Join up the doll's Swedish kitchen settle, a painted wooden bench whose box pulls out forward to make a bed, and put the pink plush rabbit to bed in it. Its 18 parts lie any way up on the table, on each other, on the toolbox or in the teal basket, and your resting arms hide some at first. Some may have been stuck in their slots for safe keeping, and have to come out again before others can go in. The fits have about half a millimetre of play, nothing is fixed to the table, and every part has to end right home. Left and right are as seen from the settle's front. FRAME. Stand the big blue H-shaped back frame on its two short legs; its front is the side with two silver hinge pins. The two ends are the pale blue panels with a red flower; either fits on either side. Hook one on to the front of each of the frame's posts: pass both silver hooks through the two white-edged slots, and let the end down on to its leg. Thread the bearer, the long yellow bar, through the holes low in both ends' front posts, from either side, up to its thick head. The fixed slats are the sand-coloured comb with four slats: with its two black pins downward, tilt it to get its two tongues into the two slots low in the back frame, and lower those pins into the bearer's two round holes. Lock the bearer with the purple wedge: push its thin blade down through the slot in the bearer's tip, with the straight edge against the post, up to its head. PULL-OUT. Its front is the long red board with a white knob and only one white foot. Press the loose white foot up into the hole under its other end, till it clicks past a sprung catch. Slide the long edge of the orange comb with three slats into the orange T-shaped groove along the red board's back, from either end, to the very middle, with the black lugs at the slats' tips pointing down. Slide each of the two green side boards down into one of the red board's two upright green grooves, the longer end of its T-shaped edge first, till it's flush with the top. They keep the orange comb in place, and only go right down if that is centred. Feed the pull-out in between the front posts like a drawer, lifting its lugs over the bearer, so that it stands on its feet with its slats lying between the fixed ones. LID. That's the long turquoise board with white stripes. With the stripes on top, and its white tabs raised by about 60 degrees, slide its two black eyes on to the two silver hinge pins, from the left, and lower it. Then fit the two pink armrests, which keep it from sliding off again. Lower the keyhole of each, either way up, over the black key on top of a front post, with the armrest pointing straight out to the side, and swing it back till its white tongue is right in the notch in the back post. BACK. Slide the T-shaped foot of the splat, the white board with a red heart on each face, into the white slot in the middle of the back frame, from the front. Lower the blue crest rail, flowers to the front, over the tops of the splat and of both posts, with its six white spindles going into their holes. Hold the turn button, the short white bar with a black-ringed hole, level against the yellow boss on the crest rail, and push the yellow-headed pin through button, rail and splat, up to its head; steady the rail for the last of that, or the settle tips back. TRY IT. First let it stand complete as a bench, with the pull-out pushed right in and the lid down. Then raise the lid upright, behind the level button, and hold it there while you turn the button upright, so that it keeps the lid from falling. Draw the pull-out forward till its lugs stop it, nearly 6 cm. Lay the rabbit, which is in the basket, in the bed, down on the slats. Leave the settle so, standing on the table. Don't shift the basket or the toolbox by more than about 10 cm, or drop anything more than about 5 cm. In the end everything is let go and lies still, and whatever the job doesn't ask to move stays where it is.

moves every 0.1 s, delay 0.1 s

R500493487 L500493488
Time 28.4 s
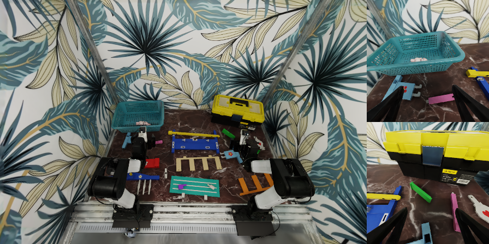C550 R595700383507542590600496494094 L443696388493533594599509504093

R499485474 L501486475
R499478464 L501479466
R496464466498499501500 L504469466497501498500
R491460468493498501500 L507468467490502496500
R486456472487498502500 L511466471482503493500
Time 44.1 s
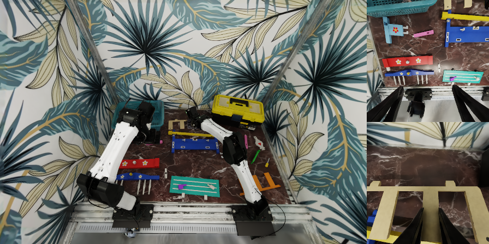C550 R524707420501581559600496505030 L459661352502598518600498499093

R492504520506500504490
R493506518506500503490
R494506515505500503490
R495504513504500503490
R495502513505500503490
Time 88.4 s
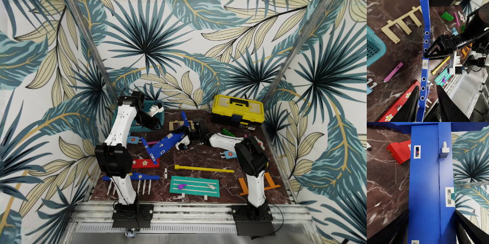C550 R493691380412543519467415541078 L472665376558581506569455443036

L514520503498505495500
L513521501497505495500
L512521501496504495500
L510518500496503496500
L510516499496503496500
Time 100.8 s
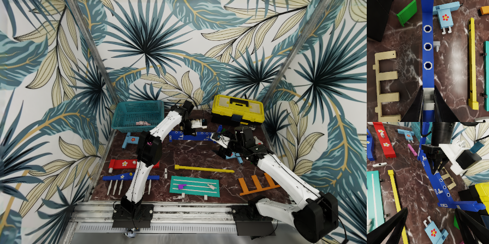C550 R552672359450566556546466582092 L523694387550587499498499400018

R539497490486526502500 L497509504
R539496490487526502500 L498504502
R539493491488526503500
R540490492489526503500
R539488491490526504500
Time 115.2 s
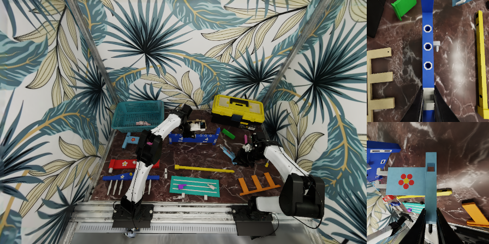C550 R580697344456589509575543449020 L522702388551586498498499400018

R477480500483516517490
R477480500483516516490
R478479501482516516490
R478479502482516516490
R479479502481516516490
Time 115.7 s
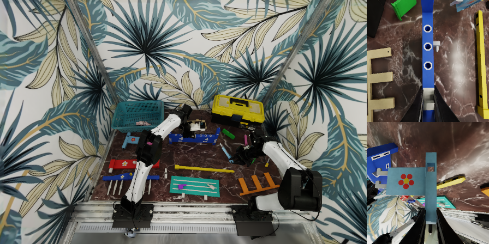C550 R574694344443582503555541427020 L522702388551586498498499400018

R479480502481516515490
R479480503481516515490
R479481505481516515490
R480482507480516516490
R480484509480516516490
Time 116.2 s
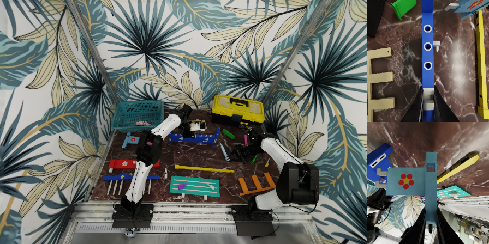C550 R569691346433574499534530411020 L522702388551586498498499400018

R480486511480515516490
R480488514481515516490
R481490517483515515490
R484490515488511513490
R486491514491509512490
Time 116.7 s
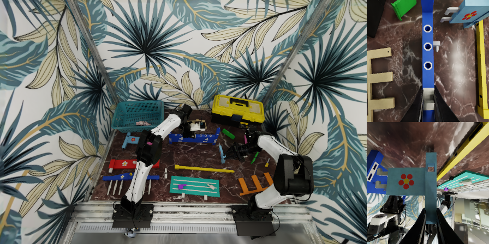C550 R565692349423563497513511401020 L522702388551586498498499400018

R488492513493507511490
R489493512494506510490
R489494511495505509490
R489494510495504509490
R490495509495504509490
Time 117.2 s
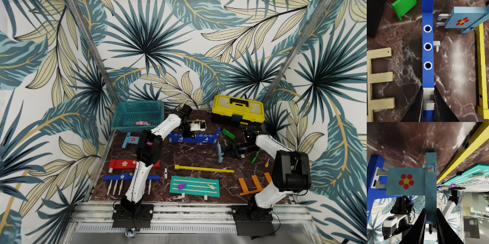C550 R563693353418558500503505400020 L522702388551586498498499400018

R491496508494504508490
R492494505496502507490
R493493503497501506490
R493492501498500506490
R493492500498500505490
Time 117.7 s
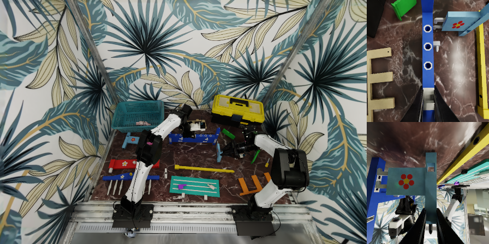C550 R562694356417555502499501400020 L522702388551586498498499400018

R493493500498500505490
R494493499498500505490
R495494500498500504490
R497495500499500503490
R498497500
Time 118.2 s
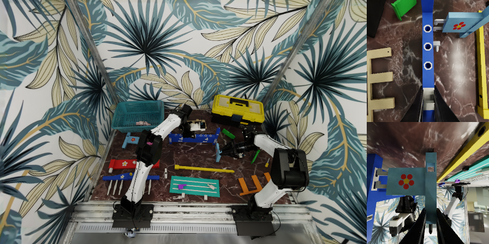C550 R561693356415552501499500400020 L522702388551586498498499400018

R499497500
R500498500
hold
hold
hold
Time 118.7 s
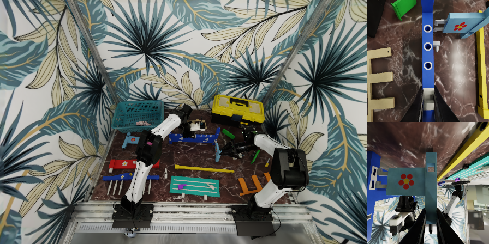C550 R560692356414551501499500400020 L522702388551586498498499400018

hold
R501501502501500501490
R502503504501500503490
R502503504501500503490
R502503503
R501500502
R501500502
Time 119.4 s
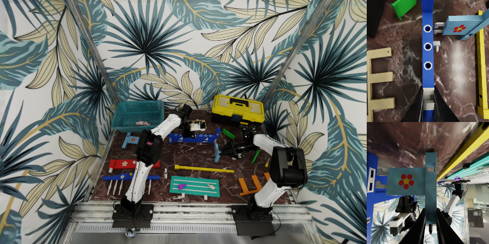C550 R560693356413549500499498400020 L522702388551586498498499400018

R502500502
R502500502
R502500502
R502501502
hold
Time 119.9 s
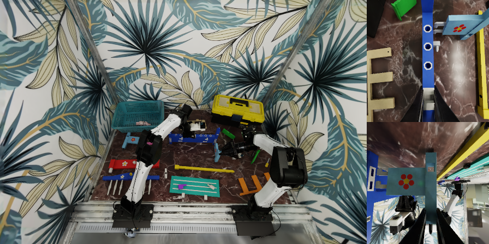C550 R560693356413549500499499400020 L522702388551586498498499400018

hold
hold
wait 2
R500500502
R500500504
R499500505
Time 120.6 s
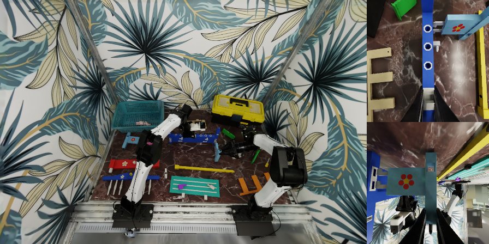C550 R560693357413549501499500400020 L522702388551586498498499400018

R498499504
R498498502
R498498501
R499498502
R501497502
R501498502
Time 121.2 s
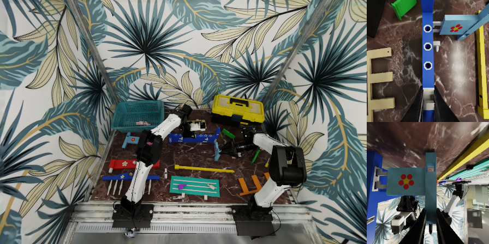C550 R560693358413549501499501400020 L522702388551586498498499400018

R502499500
R500501499
R499501498
R498501499
R497501499
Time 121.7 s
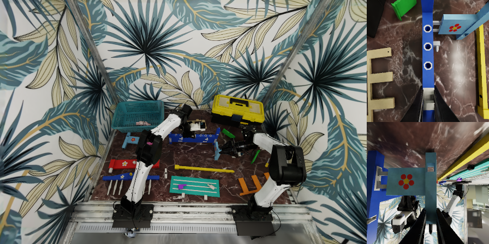C550 R560693359412548501499502400020 L522702388551586498498499400018

R496500499
R496499500
R499498500
R501497500
R503498500
R503498500
R502500500
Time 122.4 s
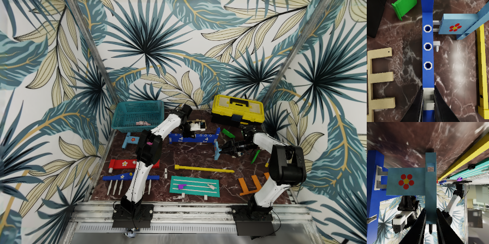C550 R560693359412548501499501400020 L522702388551586499498499400018

R502502500
R500503500
R497503499
R498501500
R500499501
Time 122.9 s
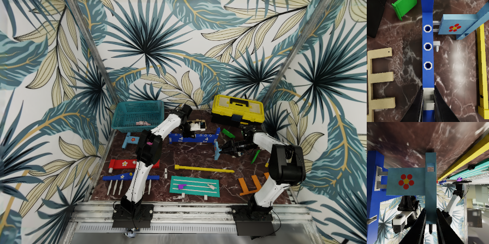C550 R561693359412548501499501400020 L522702388551586499498499400018

hold
R500500501
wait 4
R499499503
R498500506
R498500507
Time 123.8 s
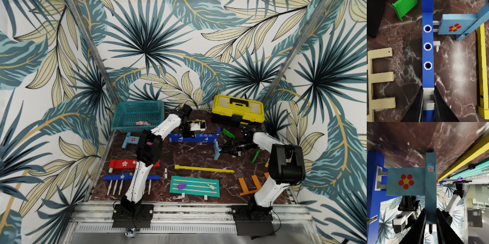C550 R560693360412548501499501400020 L522702389551586499498500400018

R499501508
R500501509
R500501509
R500501508
R500501508
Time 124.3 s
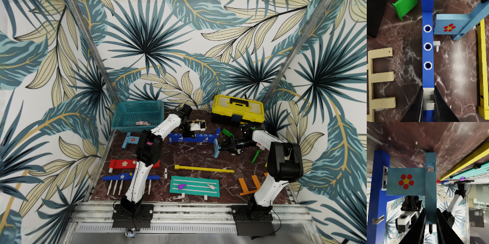C550 R560693363412548501499500400020 L522702389551586499499500400018

R500501507
R500501506
R500502504
R500502504
R500502504
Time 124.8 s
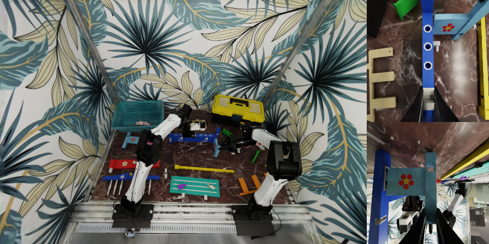C550 R560693364412548501499499400020 L522702389551586499499500400018

R500502503
R500502503
R500502503
R500502503
R500502502
R500502501
R500502501
hold
R501500498
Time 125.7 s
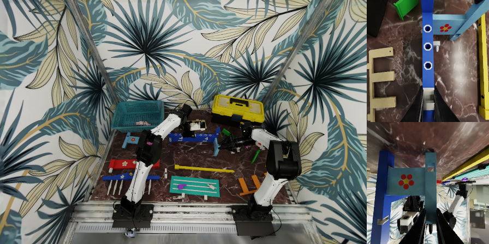C550 R560693366412548502499501400020 L522702389551586500499500400018

R501500498
R501500498
R500500497
R500500497
R500500498
R500500498
R500500498
R501500498
R500500498
R500500498
R500500498
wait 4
R500501499
R500503500
R500504500
R500506500
R500507500
R500508500
R500508500
R500508500
R500508500
R500508500
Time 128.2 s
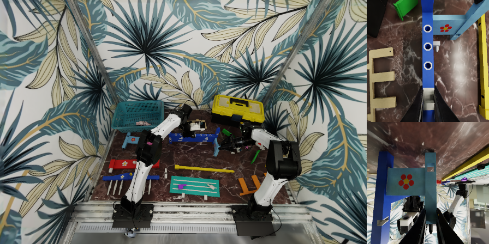C550 R560694366413548501499501400020 L522702389551586500499500400018

R500507500
R500504500
R500503500
R500503500
R500503500
R500503500
R500498501501501501490
R501493503502501502490
R501493503
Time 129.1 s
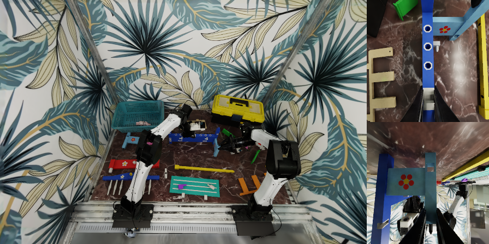C550 R560695366412548502499501400020 L522702389551586499499500400018

R500494503
R499493502
R499493502
R499496501501500501490
R499499500500500500490
R499501499500499499490
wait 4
R500501500500500499518
R500501500500500499518
R501501500500500499515
hold
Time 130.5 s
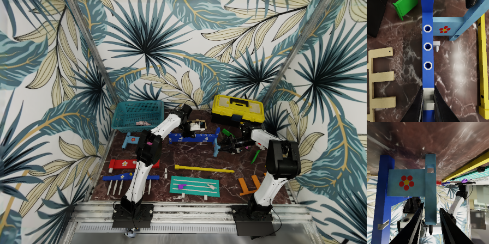C550 R561695366413549502499501400036 L522702389551586499499500400018

R499498500
R499498500
R499498500
R499498500
R499498500
R499498500
R499498500
R499498500
R499498500
R499498500
R499498500
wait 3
L500500500500500500517
L500500500500500500517
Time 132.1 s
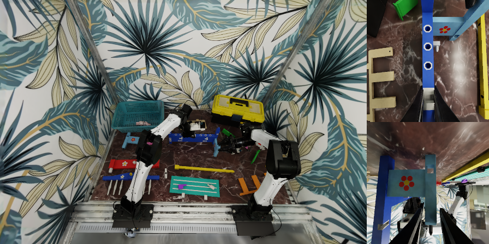C550 R561695366413549502499501400036 L522702389551586499499500400019

L501500501500500500515
L505497506503500497500
L506496507503500496500
L506496507503500496500
L506496506503500497500
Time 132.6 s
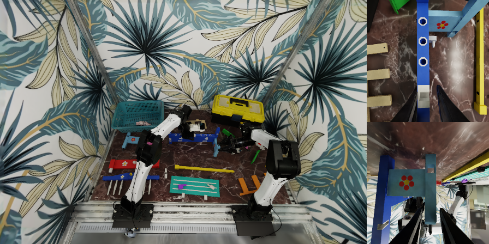C550 R561695366413549502499501400036 L520703387548588497499497400034

L506497505502500497500
L505497503502500497500
L503498502
L502499500
L501500498
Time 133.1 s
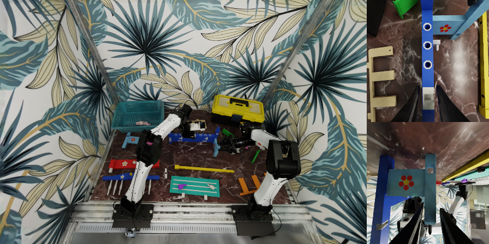C550 R560695366413549501499501400036 L521702389550586500499500400034

L500500497
L500499498
L499498498
L499497499
L499497499
